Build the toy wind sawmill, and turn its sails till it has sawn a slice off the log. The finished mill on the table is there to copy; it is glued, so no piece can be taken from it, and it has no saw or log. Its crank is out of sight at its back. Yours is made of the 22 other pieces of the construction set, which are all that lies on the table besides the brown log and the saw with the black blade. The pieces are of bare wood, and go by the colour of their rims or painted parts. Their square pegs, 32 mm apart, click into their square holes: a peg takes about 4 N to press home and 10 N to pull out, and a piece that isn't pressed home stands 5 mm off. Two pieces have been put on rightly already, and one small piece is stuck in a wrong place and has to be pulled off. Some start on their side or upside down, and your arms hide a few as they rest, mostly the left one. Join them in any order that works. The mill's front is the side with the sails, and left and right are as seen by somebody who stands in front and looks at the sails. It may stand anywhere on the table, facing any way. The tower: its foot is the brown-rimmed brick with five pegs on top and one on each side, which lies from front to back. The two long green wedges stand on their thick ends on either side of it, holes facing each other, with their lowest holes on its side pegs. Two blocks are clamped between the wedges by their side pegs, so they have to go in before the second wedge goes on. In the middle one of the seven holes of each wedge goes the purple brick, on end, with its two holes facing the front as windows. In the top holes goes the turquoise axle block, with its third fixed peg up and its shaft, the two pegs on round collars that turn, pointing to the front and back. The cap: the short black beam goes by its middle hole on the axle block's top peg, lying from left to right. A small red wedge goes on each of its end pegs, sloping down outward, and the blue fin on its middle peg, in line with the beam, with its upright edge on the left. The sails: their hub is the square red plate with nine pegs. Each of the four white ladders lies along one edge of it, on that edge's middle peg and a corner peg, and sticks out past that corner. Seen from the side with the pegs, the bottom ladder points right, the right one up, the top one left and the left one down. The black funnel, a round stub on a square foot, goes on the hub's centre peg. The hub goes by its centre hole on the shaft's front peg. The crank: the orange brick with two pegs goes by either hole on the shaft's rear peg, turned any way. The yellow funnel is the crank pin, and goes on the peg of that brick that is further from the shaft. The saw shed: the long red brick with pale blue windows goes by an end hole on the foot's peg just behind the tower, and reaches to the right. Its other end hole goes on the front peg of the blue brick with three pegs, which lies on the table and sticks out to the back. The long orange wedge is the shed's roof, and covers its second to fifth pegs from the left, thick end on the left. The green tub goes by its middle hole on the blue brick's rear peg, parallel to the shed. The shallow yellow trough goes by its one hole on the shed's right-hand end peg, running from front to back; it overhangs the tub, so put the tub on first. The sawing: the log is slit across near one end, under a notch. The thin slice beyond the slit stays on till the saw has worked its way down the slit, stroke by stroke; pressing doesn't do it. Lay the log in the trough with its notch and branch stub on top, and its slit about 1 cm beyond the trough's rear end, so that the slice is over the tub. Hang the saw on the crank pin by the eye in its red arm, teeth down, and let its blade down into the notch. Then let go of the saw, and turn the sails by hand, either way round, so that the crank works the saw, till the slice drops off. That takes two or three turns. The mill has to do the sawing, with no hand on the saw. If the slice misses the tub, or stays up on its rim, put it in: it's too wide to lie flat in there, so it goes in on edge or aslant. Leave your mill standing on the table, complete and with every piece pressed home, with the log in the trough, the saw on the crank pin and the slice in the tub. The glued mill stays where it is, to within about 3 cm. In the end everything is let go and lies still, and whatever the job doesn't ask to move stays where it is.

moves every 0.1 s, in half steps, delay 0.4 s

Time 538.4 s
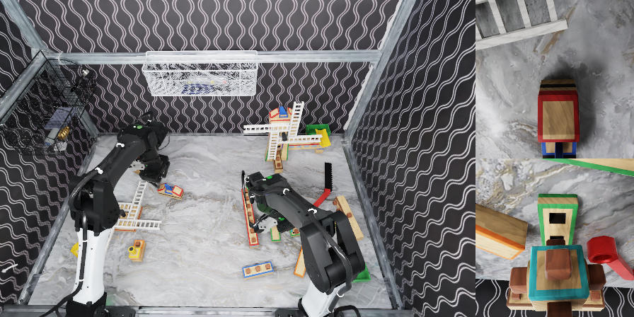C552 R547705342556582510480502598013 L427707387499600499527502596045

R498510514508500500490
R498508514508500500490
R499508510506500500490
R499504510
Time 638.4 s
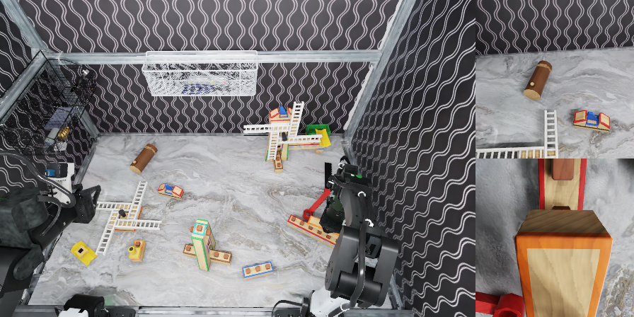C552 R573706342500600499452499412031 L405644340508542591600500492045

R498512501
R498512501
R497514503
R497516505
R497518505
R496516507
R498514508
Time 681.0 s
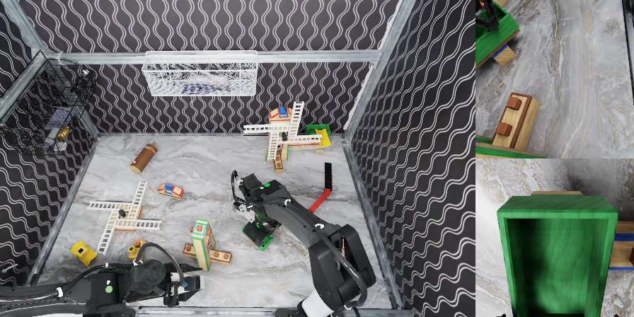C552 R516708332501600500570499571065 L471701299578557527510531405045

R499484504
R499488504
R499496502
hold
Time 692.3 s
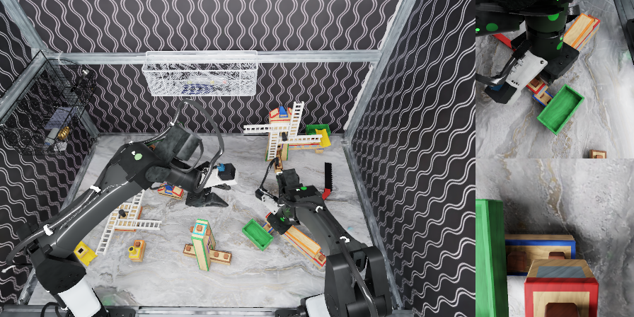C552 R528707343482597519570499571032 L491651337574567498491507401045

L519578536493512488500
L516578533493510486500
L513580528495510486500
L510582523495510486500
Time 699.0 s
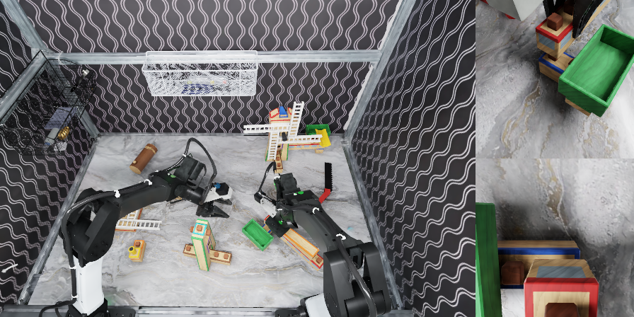C552 R528711343483597520571498571032 L490702354583554485483498401045

R502504501
R502504501
R504504501
R504506501
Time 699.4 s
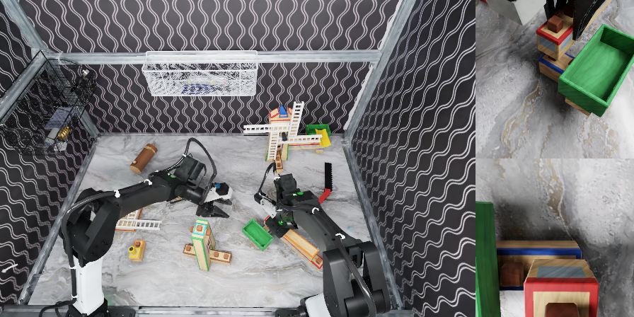C552 R528712343483597519571498571032 L490702354583554485483498401045

R504506501
R502506501
R501506502
R501504502
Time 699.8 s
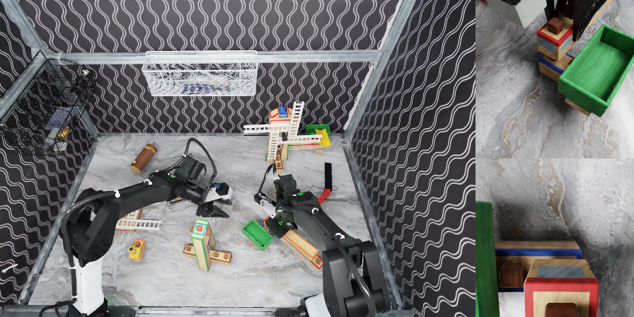C552 R528713343483597520571498571032 L490702354583554485483498401045

R503506503
R504506501
R504508501
R502508501
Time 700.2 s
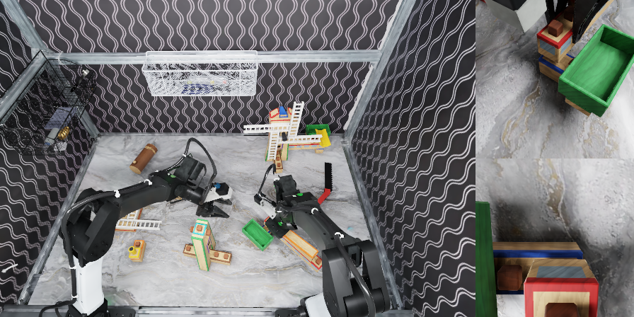C552 R528714343483597520571498571032 L490702354583554485483498401045

R502508501
R502508501
R504506501
R504506501
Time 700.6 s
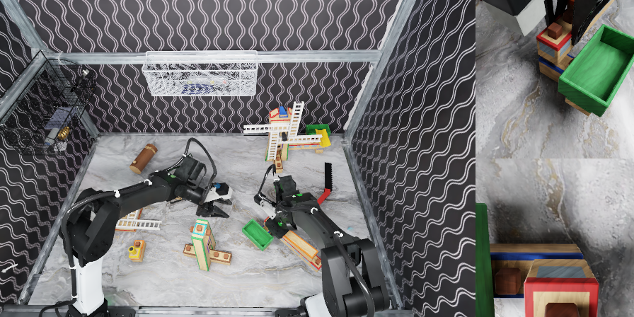C552 R528715343483597520571498571032 L490702354583554485483498401045

R504506501
R502506501
R502506501
R502506501
R502504501
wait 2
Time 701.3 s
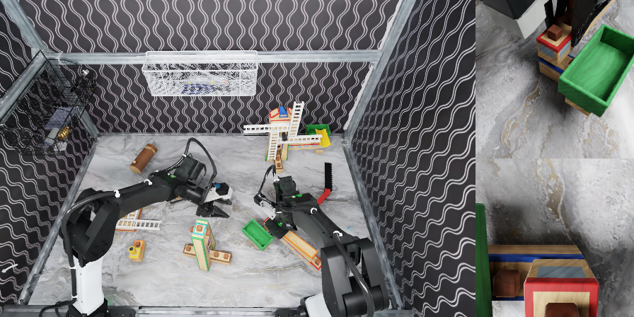C552 R528715343483597520571498571032 L490702354583554485483498401045

hold
hold
hold
hold
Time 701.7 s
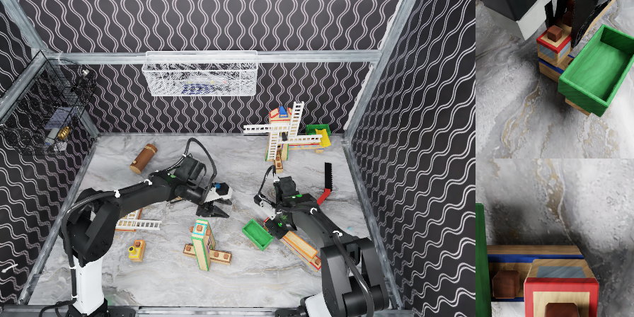C552 R528716343483596520570498571032 L490702354583554485483498401045

R501502496498500499490
R502504494496500499490
R504506493
R505508491495502497490
R505508489495502497490
R506506487495502497490
R507508483493500496490
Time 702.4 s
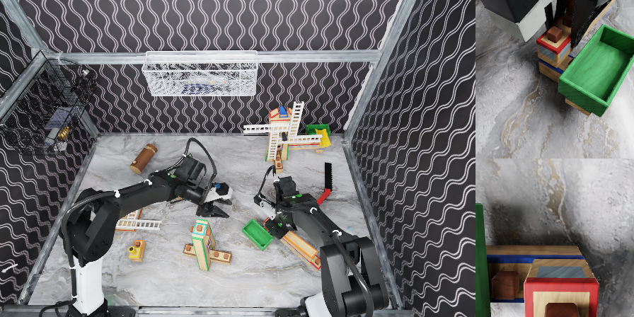C552 R528716343483597519570498571032 L490702354583554485483498401045

R507510481493500496490
R508512479491502495490
R508514477491502495490
R509516475489502493490
R509518473489502493490
R509518473489502493490
R509518473489500495490
R509518473489502495490
R509518473489500495490
R509518473489502495490
R509518473489500493490
R509518473489500493490
R509518473489500493490
R509518473489502493490
R509518473489500493490
R509518473489502493490
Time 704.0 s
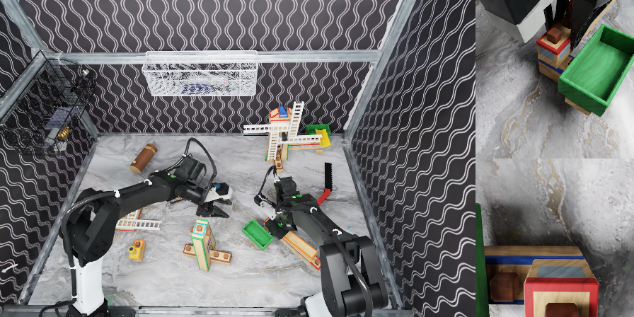C552 R528716343482596519570499571032 L490702354583554485483498401045

R511518474489502493490
R511518474489502493490
R508514479491500495490
R504510485495500497490
R502506492497500497490
R499502498498500499490
hold
hold
R501502496
R501502496
R501502496
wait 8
R501488498 L483492502
R501476498 L465482505499498502500
R494456513506500500490 L438480506498498508500
R489438526510498501490 L417480507497498510500
R486432536514498502490 L423484500497500510500
R474420557526496505490 L423488492494500509500
R464416571533494507490 L426492482491502510500
R457410582537494508490 L420492481491502510500
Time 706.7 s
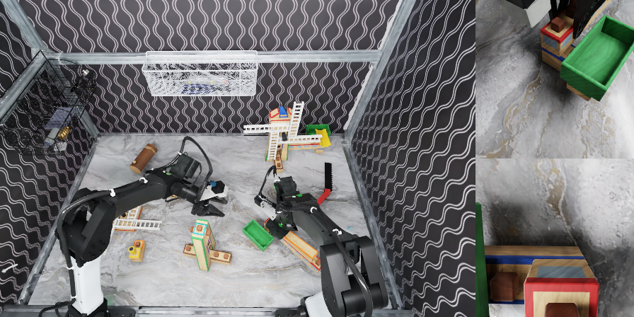C552 R528716342483597518570499571032 L486702355582556485485496401045

R465422569533496509490 L441492482494504507500
R464416573535496509490 L440496478492504506500
R461410576539496510490 L437498471492504506500
R452396587543496511490 L426500468490504508500
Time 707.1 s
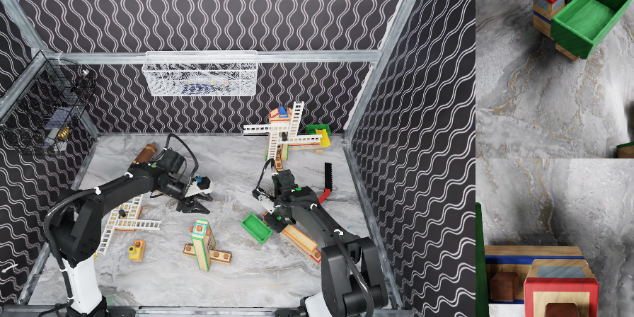C552 R527711346484596522569495572032 L474700356579559486488492401045

R457404577540496513490 L439500473490502506500
R457398577541498515490 L438508463486502505500
R455394577541498515490 L436514454484504506500
R449382584545496516490 L425516447482504506500
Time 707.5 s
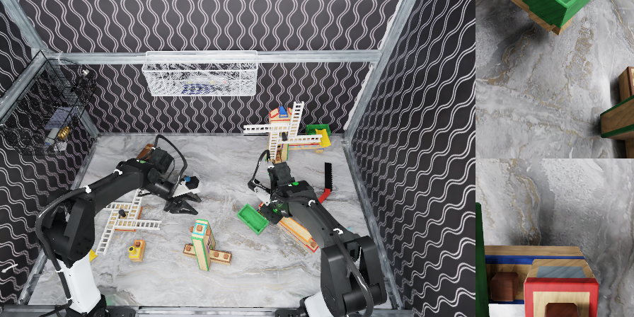C552 R523704354482593531567488573032 L463698355577562484489489401045

R453390574543498516490 L440512455484504504500
R454384572545498516490 L443512450485504502500
R452378570545498516490 L445512442483504502500
R446364577549498519490 L438512436479504501500
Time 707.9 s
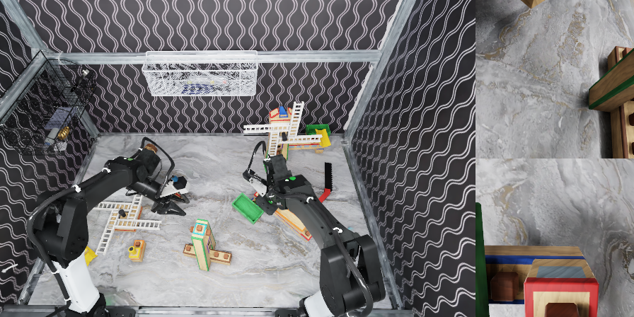C552 R519698360480590539566483573032 L454698353576563483490486402045

R455376569545498518490 L451508450484502500500
R465392555539500517490 L470506459487504501500
R464388550539500517490 L475504454486506498500
R454372556542498520490 L468504448484504498500
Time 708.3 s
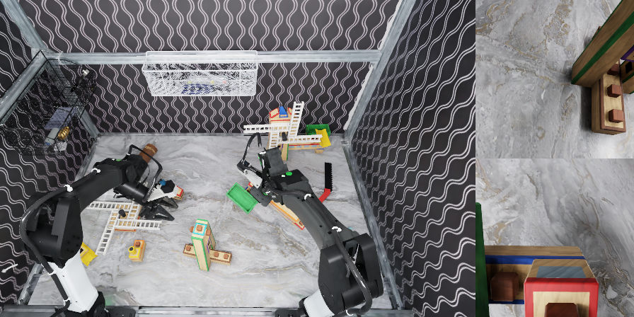C552 R513690367477584549564476573032 L444699349576562480491480402045

R457374553542498520490 L474504452484504498500
R453358558548498521490 L468504450484502498500
R464376548542498520490 L478502457486504498500
R457360551546498523490 L477502454484502498500
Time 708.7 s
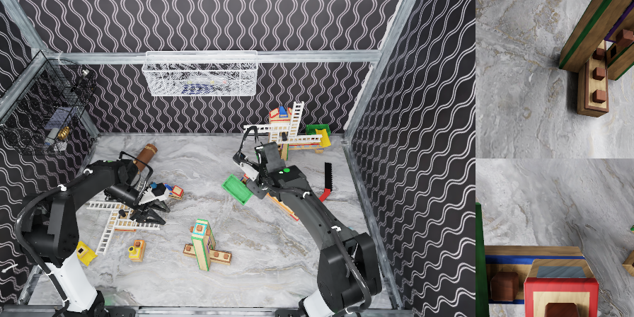C552 R511685371475580554564472571032 L439700346576561479492477403045

R451346553550498524490 L477500454484502498500
R457358546546498523490 L482500458484502498500
R452348547549498526490 L481500456484502498500
R453340543549498526490 L488500461486502496500
